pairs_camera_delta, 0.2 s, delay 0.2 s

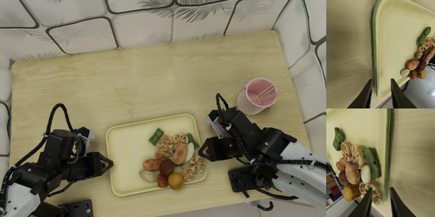R 134 137 748, -54 30 79, 82 1 57, 32. L -178 175 734, 57 12 82, 80 -32 -51, 33. Camera 792, 0 -28 -96

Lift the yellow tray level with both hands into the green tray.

R: position x=+18 y=-25 z=-68 rotation rx=+1.4 ry=+9.2 rz=-2.7 grip=+1 | L: position x=-21 y=-20 z=-67 rotation rx=-0.5 ry=-10.0 rz=+4.0 grip=+1
